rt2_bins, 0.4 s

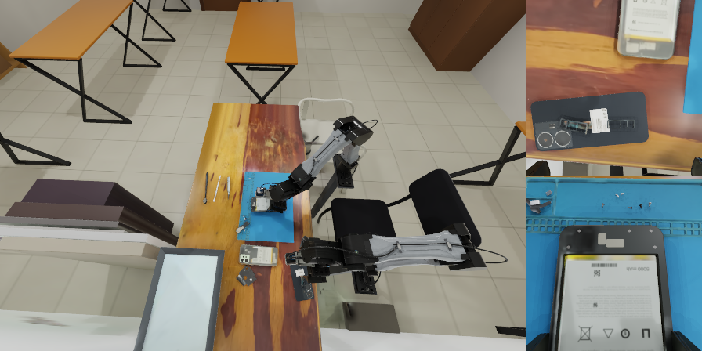R 388 -15 34, 54 4 -84, 3 -100 -3, 77. L 254 243 130, 36 4 -93, 9 -100 0, 92. Camera 399 325 881, 2 -50 -87, -100 -5 0

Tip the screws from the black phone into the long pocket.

0 121 127 110 126 116 128 75 128 128 128 128 128 128 1
